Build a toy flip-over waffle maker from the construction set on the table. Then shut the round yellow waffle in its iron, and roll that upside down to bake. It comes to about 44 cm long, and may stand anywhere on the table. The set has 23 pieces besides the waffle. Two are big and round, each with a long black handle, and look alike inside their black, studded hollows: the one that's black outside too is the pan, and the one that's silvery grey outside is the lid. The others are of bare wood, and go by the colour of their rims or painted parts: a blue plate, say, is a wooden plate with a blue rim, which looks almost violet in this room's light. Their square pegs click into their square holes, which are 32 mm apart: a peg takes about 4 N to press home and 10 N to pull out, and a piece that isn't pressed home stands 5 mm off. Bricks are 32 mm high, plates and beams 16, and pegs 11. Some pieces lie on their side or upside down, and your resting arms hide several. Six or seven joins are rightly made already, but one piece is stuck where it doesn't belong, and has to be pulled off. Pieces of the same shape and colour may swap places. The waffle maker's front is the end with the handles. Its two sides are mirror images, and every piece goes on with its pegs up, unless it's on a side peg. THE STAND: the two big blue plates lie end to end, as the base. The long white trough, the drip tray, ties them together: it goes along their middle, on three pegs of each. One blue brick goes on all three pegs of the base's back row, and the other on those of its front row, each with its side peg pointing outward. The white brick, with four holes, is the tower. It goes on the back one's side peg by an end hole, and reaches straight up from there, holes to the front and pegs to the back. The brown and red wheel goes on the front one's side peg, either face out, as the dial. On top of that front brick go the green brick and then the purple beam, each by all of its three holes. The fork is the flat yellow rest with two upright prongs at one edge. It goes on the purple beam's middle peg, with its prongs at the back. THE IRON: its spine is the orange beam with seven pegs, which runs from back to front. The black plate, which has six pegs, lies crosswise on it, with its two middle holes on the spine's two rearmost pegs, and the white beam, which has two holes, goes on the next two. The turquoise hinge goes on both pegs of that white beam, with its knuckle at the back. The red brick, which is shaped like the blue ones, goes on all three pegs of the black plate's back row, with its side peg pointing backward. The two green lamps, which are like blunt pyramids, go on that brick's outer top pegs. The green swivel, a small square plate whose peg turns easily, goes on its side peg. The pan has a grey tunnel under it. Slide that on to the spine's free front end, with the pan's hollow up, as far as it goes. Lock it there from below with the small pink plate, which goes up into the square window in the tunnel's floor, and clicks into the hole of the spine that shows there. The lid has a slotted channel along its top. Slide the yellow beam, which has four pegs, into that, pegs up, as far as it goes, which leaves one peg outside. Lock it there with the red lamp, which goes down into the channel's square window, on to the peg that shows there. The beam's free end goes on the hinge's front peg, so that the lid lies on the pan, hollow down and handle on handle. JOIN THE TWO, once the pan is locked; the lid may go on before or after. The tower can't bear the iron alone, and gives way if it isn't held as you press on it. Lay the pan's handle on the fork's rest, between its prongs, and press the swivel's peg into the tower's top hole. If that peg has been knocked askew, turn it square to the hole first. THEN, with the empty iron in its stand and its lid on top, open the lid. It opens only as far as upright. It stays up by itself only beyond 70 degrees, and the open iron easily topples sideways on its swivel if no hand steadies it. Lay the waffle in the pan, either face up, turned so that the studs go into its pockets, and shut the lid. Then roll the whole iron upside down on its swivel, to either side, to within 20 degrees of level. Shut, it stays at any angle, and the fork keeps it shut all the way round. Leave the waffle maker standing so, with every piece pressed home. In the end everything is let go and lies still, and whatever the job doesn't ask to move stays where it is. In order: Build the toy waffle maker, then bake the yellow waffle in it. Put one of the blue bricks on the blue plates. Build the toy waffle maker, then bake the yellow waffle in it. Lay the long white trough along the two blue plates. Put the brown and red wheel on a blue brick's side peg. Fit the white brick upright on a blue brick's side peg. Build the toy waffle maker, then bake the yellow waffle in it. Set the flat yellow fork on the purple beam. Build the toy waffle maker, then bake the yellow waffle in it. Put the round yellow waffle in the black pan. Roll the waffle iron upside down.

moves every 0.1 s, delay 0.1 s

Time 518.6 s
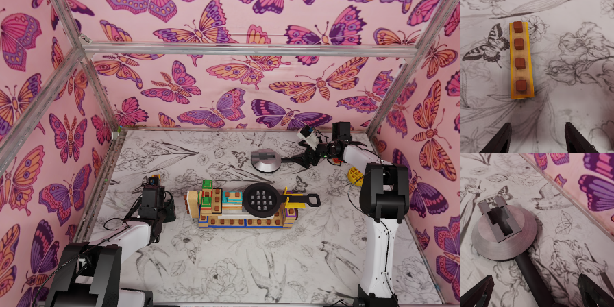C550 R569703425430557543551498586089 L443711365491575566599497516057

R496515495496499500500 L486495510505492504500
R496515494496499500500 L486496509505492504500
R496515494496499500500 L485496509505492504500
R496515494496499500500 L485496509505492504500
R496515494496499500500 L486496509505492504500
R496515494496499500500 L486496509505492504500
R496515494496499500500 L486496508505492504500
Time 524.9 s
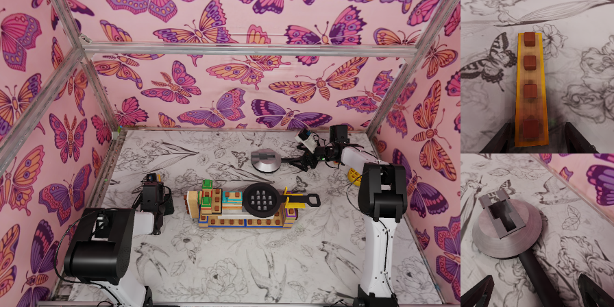C550 R568707423429558541550500587089 L438719376485572568597499522057

L495499501500497501500
L497499501
L498499500
L498499500
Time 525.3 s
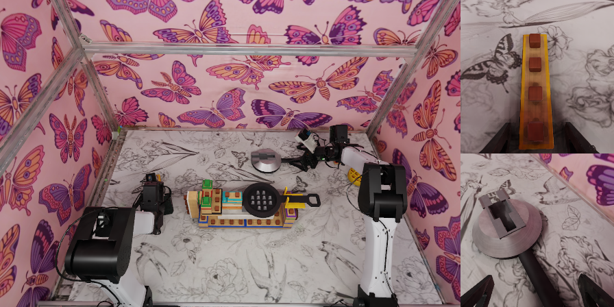C550 R568707423429558541550500587089 L437719376483571568597500524057

L498499500
L498499501
L498499500
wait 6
L500499501500500500460
L500499501500500500460
L501499501500501500477
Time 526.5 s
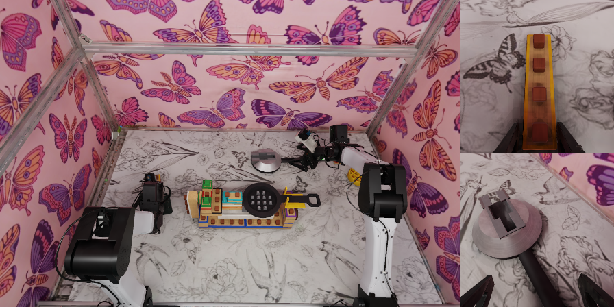C550 R568707423429558541550500587089 L436719376482572567597500526036

L502499501500501500486
L502499501500501500486
L502499501501501500486
L502500501
L502500501
L502499501
L502500501
L502500501
L502500501
L502499501
L502499501
L502499501
L502500501
L502499501
L502499501
L502500501
L502499501
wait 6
R492511505
R483522509501501499500
R484526509
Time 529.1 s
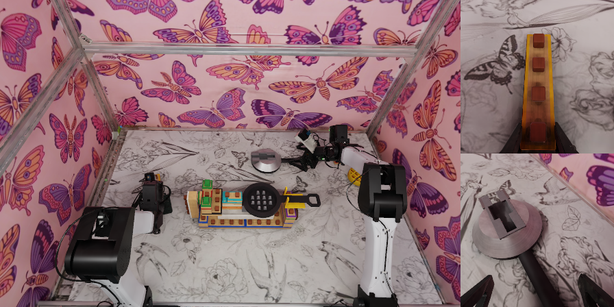C550 R567707423429558541550500587089 L436719376482571568597500526031

R490530507
R500527505499503498500
R506522505499503498500
R504519499499503498493
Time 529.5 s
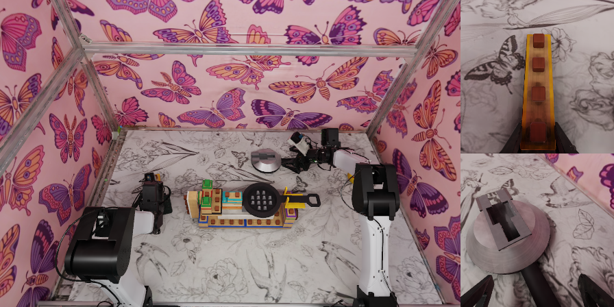C550 R562712424428557540548499588089 L436719376482571568597500526031

R502517492499503498493
R500515486499503498489
R497505486500503498493
R495500484499503498490
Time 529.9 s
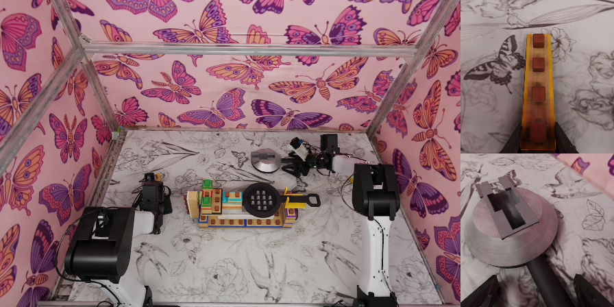C550 R561717421428557540548499588079 L436719376482571568597500526031

R493502483498503498493
R492502482498503498489
R492503481498503498492
R492504481497503498489
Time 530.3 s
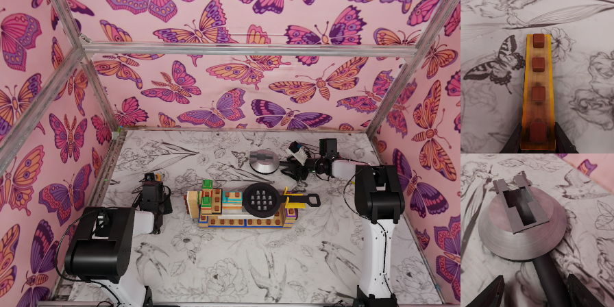C550 R559716415428556541548498587065 L436719376482571568597500526031

R492505481497503498493
R493505481497503498490
R493506480497503498493
R496506485496503498500
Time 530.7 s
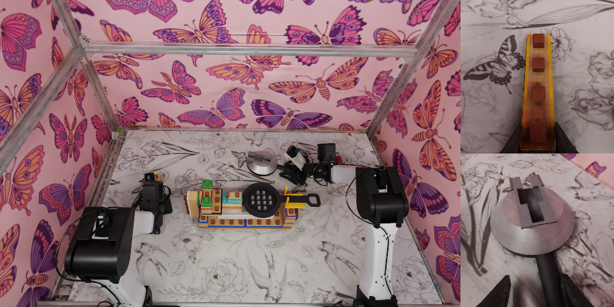C550 R556715410428556542548497587053 L436719376482571568597500526031

R498507491496503498500
R501507496496503498500
R501507497496503498500
R501507497496503498500
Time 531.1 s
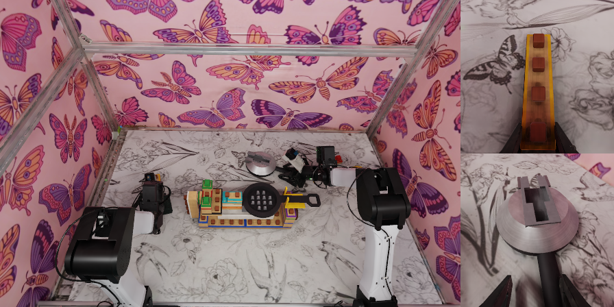C550 R555715408428556542549497587051 L436719376482571568597500526031

R501507497496503498500
R501507497496502497500
R501507497497502497500
R501507496497502497500
R502507497497502497500
R502507497497502497500
R501507497497502497500
R502507497497502497500
R501507496497502497500
R501507497497502497500
R501507497497502497500
R501507497497502497500
R501507497497502497500
R501507497497502497500
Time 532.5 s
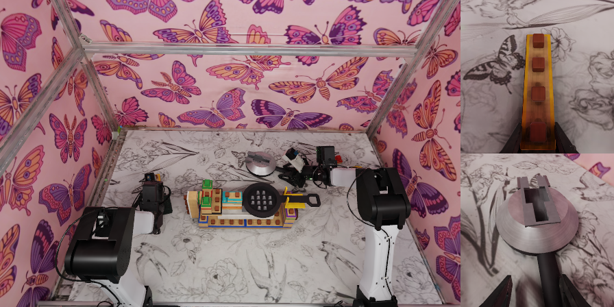C550 R555715408428556542549497587051 L436719376482571568597500526031

R502507496497502498500
R502506496496502498500
R502506496496501499500
R502506496496501499500
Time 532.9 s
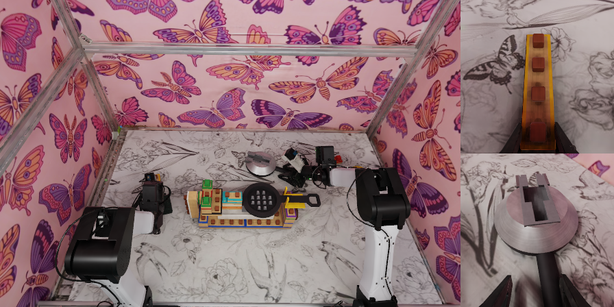C550 R555715408430557543550496587051 L436719376482571568597500526031

R501505496497501500500
R501505497497501500500
R500506500497498499500
R498506503496494499500
R496506508497491499500
R495507511498489500500
R494506510499488501500
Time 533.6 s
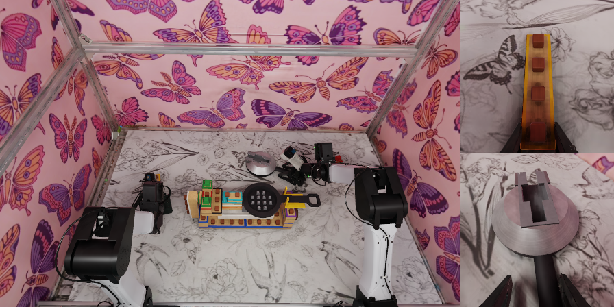C550 R555716409430560538546498589051 L436719376482571568597500526031

R494503509499487502500
R494502506500489502500
R494504503500492503500
R496504499500495503500
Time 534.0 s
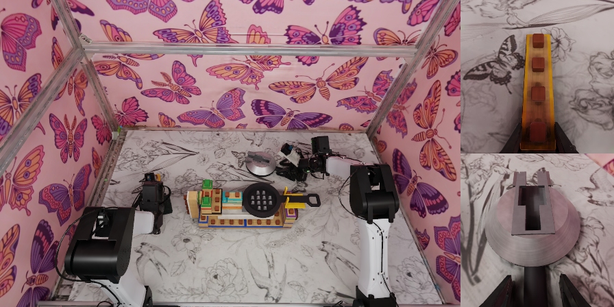C550 R553717413427561531538498592051 L436719376482571568597500526031

R497503501500497503500
R497503502500497503500
R498503503501498503500
R498503503501498503500
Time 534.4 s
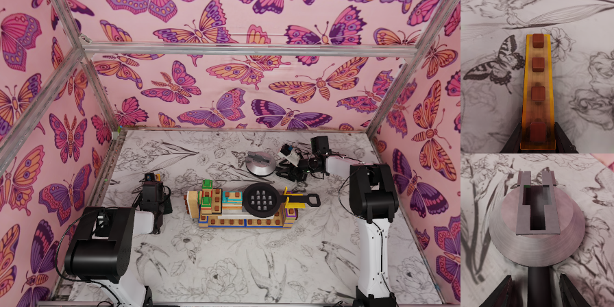C550 R553717412427561529537499593051 L436719376482571568597500526031

R498503503501498503500
R498503503501498503500
R498503503501498503500
R498503503501498503500
R498503503501498503500
R499503504
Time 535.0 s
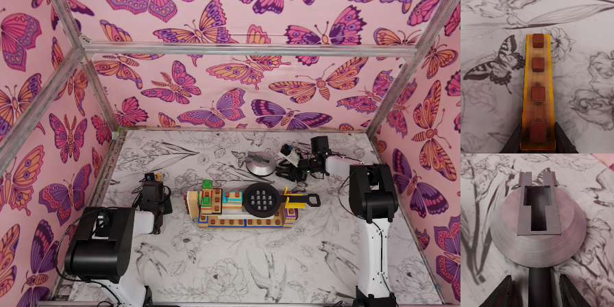C550 R552717412426560529536500593051 L436719376482571568597500526031

R500503503
R502503503
R502503502
R503503502
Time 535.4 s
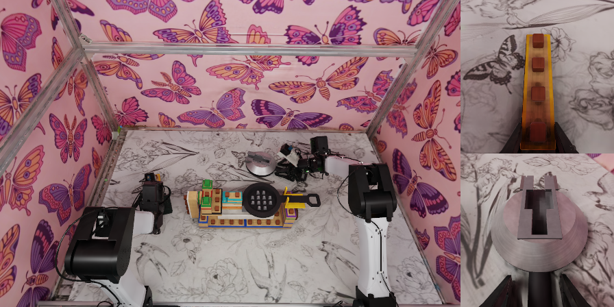C550 R551717412424558528534500594051 L436719376482571568597500526031

R503503502
R503503502
R503503502
R503503502
R503503502
R503503502
R503503502
R502503501
R502503501
R503503501
R503503502500501498460
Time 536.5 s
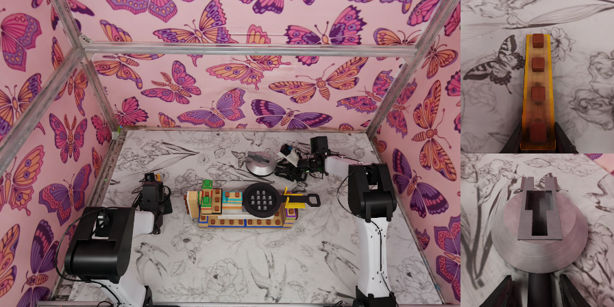C550 R551717412423558528534500594051 L436719376482571568597500526031

R503503501500501498460
R503503502500501498478
R503503501499501498487
R503503501499501498487
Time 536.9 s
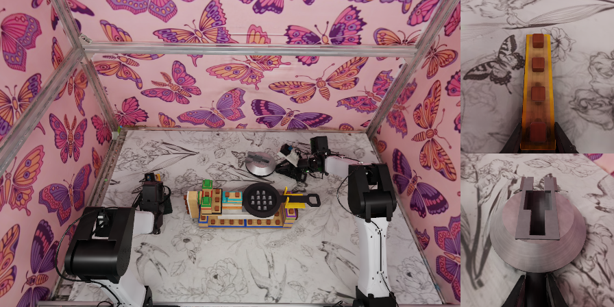C550 R551717412423558528534499594023 L436719376482571568597500526031

R503503501499501498487
R503503501
R503503501
R503503500
R504503500
R503503500
R503503500
R504503500
R503503500
R503503500
R503503500
R503503500
R504503500
R503503500
R503503500
R503503500
R503503500
R503503500
R503503500
R503503500
R502503500
R502503499
R501502499
R502502499
R501502499
R502502499
R501493499 L500492500
R502485499 L500483500
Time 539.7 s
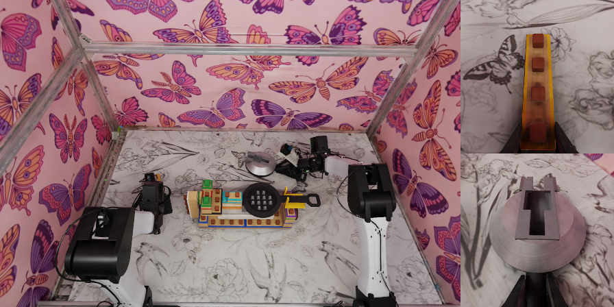C550 R551717413423558528533499594023 L436719376482571568597500526031

R501476500 L500474500
R501468500 L500467503
R501469500 L500473506
R501471500 L500483505
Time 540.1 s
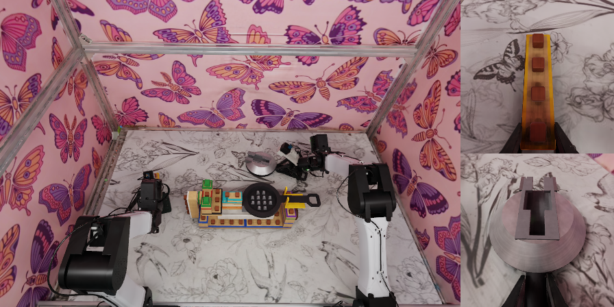C550 R552716413424560527534501594023 L436713375482572568597500525031

R500473500503501501490 L500492503
R499474501503501501490 L499494502
R499474501503501502490 L499491505
R499475501503501502490 L499490506
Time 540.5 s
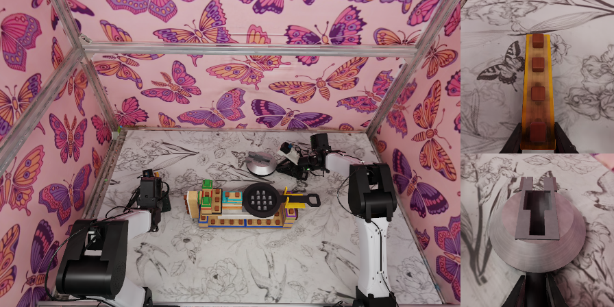C550 R552716412425561526534501594023 L436713374482573566597501525031

R500474501503501502490 L500490507
R499475501503501502490 L500489507
R499475501503501502490 L500489507
R499474501503500502490 L500489507
R499474501503501502490 L500489507
R499474501503501502490 L500489507
R499474501503500502490 L499489507503500500490
R499474501503501502490 L499489507
R499475501503500502490 L500489507
R499475500503500502490 L500490507
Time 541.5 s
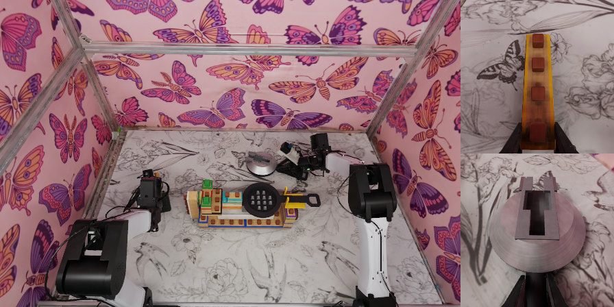C550 R552716412425561526534501594023 L436713374482573566597501525031

R499475500503500502490 L500490507
R498474500503500502490 L500490507503500500490
R498474500503500502490 L501490507
R498475500503500502490 L500490507503500500490
R499474501503500502490 L500491506
R499475501503500502490 L500491506
R499474501503500502490 L500491506
R498474501503500502490 L500491506
R498474501503500502490 L499491506
R498474501504500502490 L500491506
R499474501504500502490 L500492505
R499474501503500502490 L500493505
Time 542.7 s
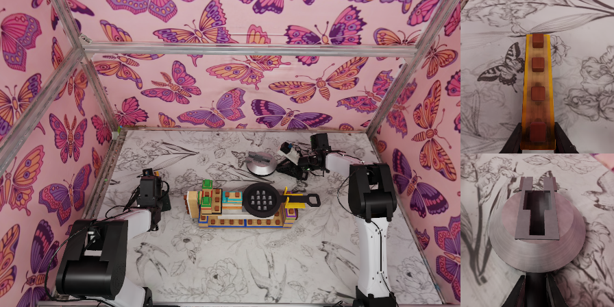C550 R552716412425561526534501594023 L436712375482573566597501525031

R499475500503500502490 L499493504
R498474500503500502490 L499493504
R498465499504500502490 L501486505501501500490
R497456497504499502490 L503479506501503501490
R496439487505497501490 L510473509497513503490
R492424478508494502490 L517472510493523505490
R489409468511491503490 L525473508489534507490
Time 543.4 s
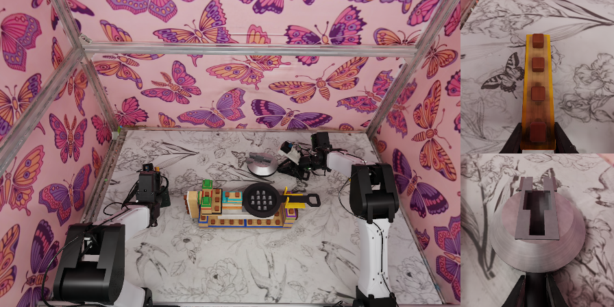C550 R553713410427564525535503594023 L437706377485572567598502520031

R485402460513488504490 L530474502486540508490
R483405452513486505490 L532473494486544508490
R483413445512486505490 L533471488486546508490
R485421439510485505490 L534469481488548506490
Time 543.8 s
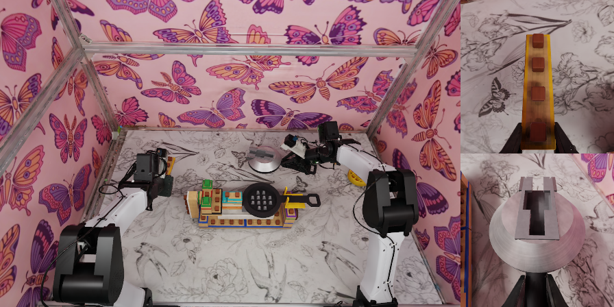C550 R552691400427564524527494596023 L445695382502577563598511484031

R486425435510485506490 L535466477490549505490
R486427432510485507490 L535462470492550503490
R487429428510485507490 L536459466494550501490
R487432425510484508490 L536455460497550498490
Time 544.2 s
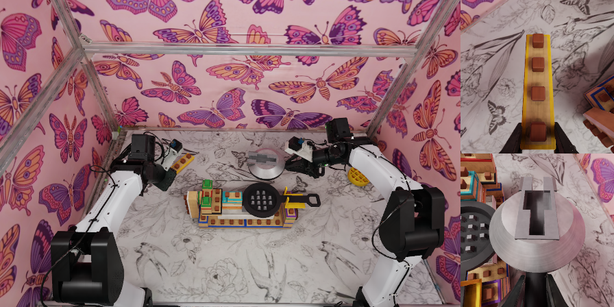C550 R551675383427565521517488598023 L454681379523582553580516442031

R488436423510484508490 L536453455498550496490
R490446428508485509490 L536450449501549493490
R491454434507486509490 L537447444503549491490
R491464447505488509490 L537447439506548489490
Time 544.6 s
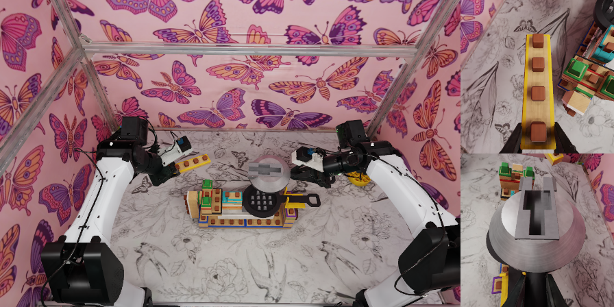C550 R550660364425564518506480598023 L462663371544580541545519413031

R491471456504490509490 L537444436508547486490
R490476469503492509490 L532468446506536487490
R490478477503494509490 L527490457503526488490
R490478484503495510490 L527503471499515491490
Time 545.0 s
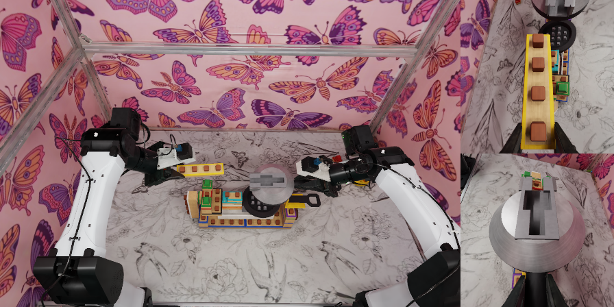C550 R550657355425564514500478598023 L471648357563573528510528404031

R490478485503495510490 L529505483497509493490
R490478486503495510490 L524500491497506494490
R490477486504495510490 L515498494498503494490
R490477487504495510490 L507498495497500494490
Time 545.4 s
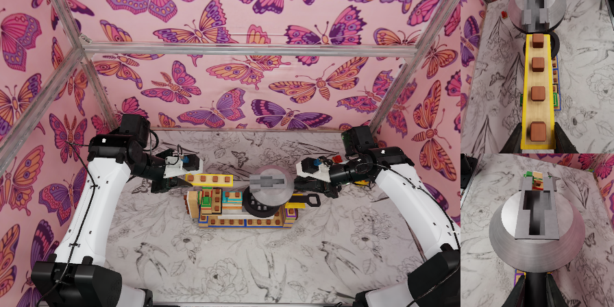C550 R550657355425564513500479598023 L477650353567571521500529404031

R490477487504496510490 L506499494496500494490
R490477487504496510490 L506499494495500494490
R490477487504496510490 L506499494495500494490
R490477488504496510490 L506499494495500494490
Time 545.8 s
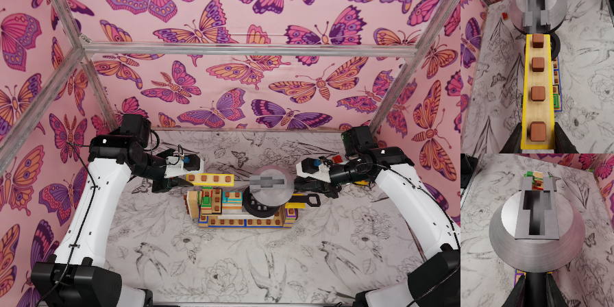C550 R550658355425565513499479598023 L477649353567571522500530405031

R490477488504496510490 L506499494495500494490
R490477488504496510490 L506499494495500494490
R490477487504496510490 L506500494495500495490
R490477488504496510490 L505500494496500496490
R490478489504496509490 L503500495497500497490
R491482491503496509490 L503500496498501498490
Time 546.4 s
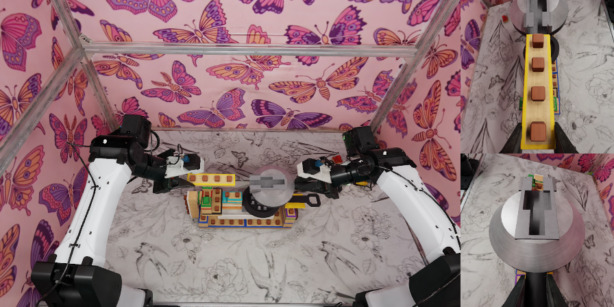C550 R550656354424563514499478598023 L478649353569569521501528404031

R491483492502496508490 L502500496
R492483492502497508490 L502500496
R492483493502497508490 L502500496
R492483493502497508490 L502500496
R492483493502497508490 L502500496
R492483493502497508490 L502500496
R492483493502497508490 L502500496
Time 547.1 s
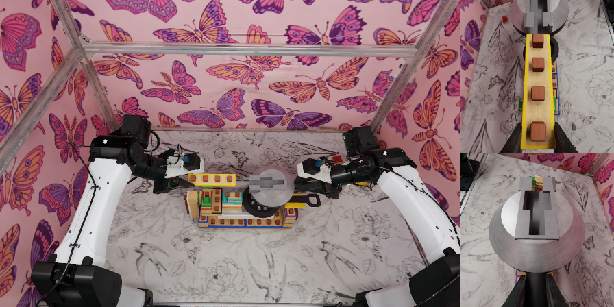C550 R549656353423563513499478598023 L478649352570569520501527404031

R493485493502497507490 L502500496
R494487495502498506490 L501501497
R496492497501498504490 L500501498
R497496499
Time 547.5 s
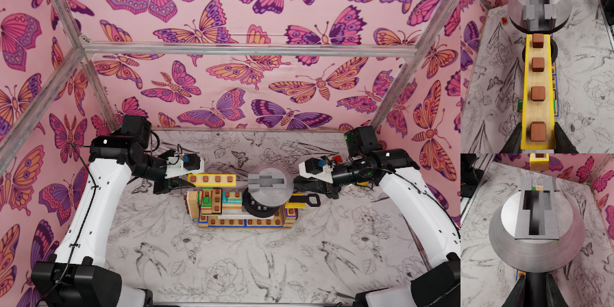C550 R548652352420559513498476597023 L479649352570568520501527404031

R498498500
R498498500
R498499500
R499499500 L507502499499500499490
L520506500498500497490
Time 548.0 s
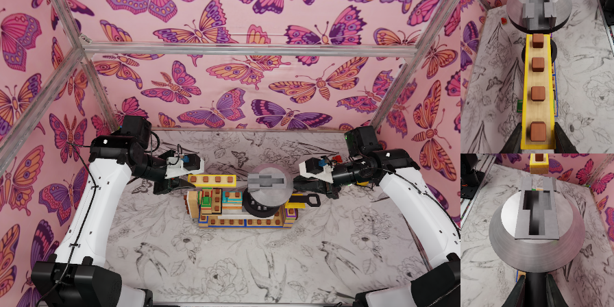C550 R548652352419558512498476597023 L479649352571568519501526403031

L525507501498499497490
L520503503
L509499507501498498490
L502497508502497499490
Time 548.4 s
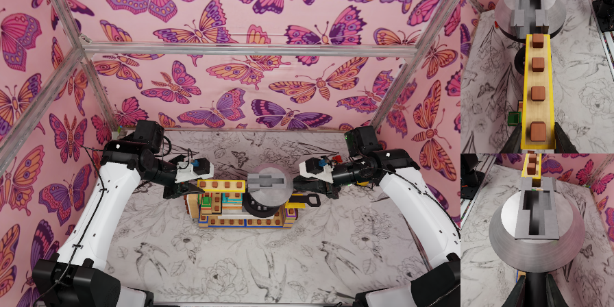C550 R548652351419558512498476597023 L485652350572567515499522403031

L501498506502498499490
L501498505
L500498504
L500498504
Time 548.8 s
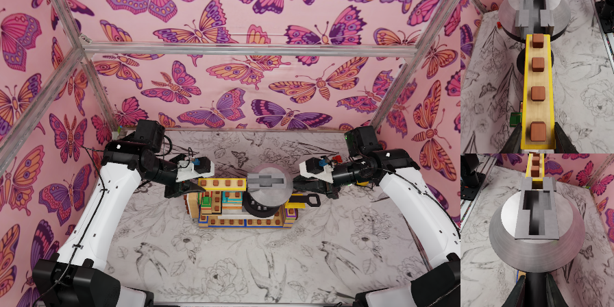C550 R547652351419557512497476597023 L485652350573567516501523403031

L500498504
L500498504
L500498504
L500498503
L500498502
hold
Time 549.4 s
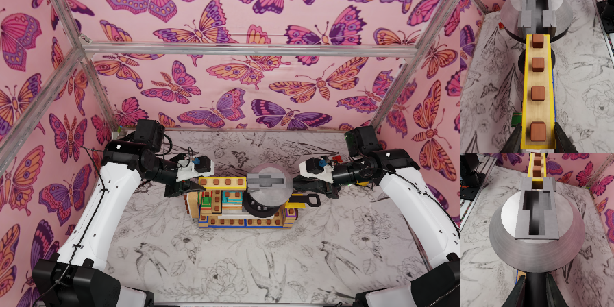C550 R547652351419557512497476597023 L486652351573566517501524403031

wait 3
L499496499500499501490
L499495499
L499495499
L499496499
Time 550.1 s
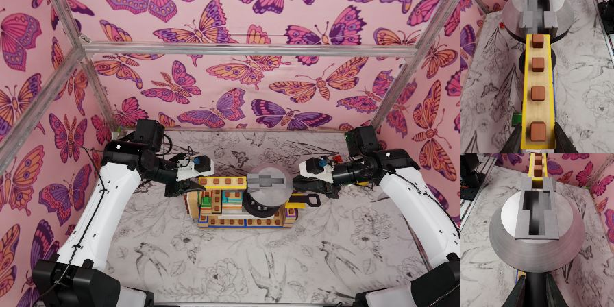C550 R547652351419557512497476597023 L486651351573566518502523403031

L499496499
L499496499
L499496499
L499496499
L499497500
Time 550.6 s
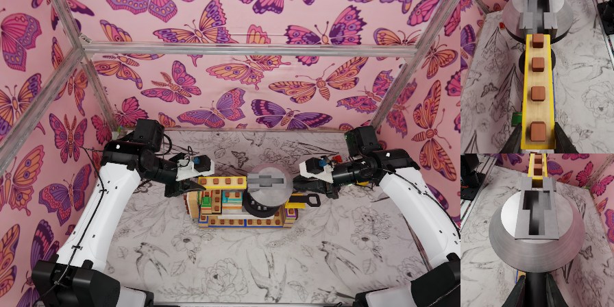C550 R547652351419557512497476597023 L485651351573566518502523403031

hold
hold
hold
hold
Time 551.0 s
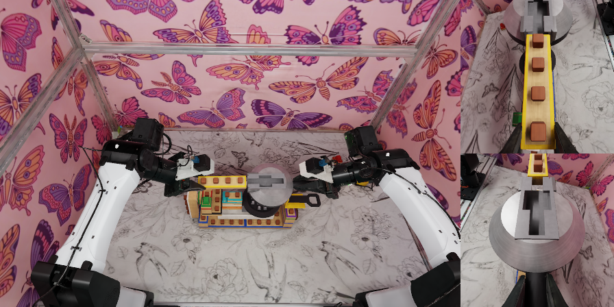C550 R547652351419557512497476597023 L485650351573566518502524403031

L499501500
L499501500
L500501499
hold
hold
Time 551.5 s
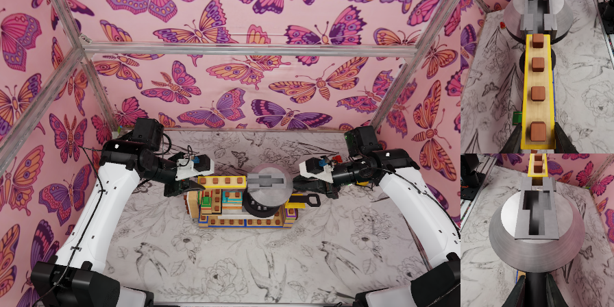C550 R547652351419557512497476597023 L485650351572567518502524403031

hold
L499502500
L499502500
L500502500
L500502500
L500502500
L500502500
L500502500
L500502500
L500502500
L500502500
L500502500
L500502500
L500502500
hold
hold
L500502500
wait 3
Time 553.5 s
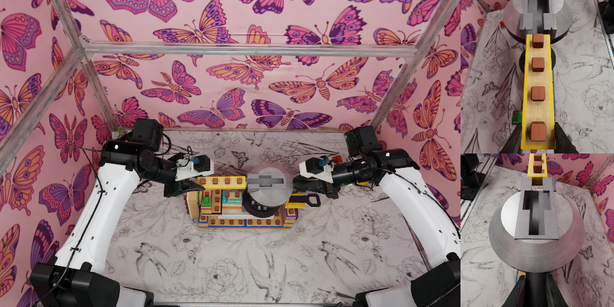C550 R547652351419557512497476597023 L485650351572567518503524403031

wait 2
L503501500
L505501500
L507501500
L509500499
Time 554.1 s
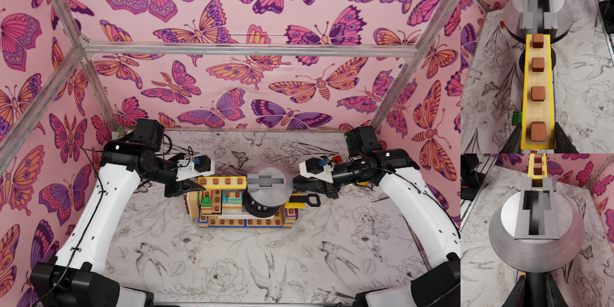C550 R547652351419557512497476597023 L486651351572567518503524403031

L510500500
L511499500
L511499501
L513499501
